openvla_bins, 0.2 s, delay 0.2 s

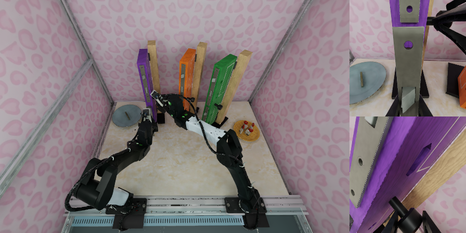R -96 -112 864, -58 -55 60, 66 -75 -5, 31. L -147 8 858, -4 -63 78, 100 -5 1, 20. Camera 883, 0 -63 -78

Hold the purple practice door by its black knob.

128 128 128 128 128 128 0 128 125 127 128 128 130 0
